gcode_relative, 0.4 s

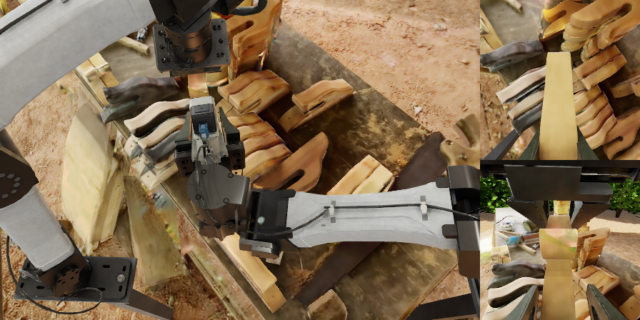R 226 171 202, 98 19 0, 19 -98 1, 49. L 302 190 240, 44 10 -89, 18 -98 -2, 28. Camera -97 95 657, 47 3 -88, 4 -100 -2

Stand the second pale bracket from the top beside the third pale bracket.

T1 G91 G1 X0.3 Y-0.5 Z-0.1 A0.0 B0.0 C0.0 S50.9
T2 G91 G1 X1.5 Y0.3 Z-0.3 A0.0 B0.0 C0.0 S0.0
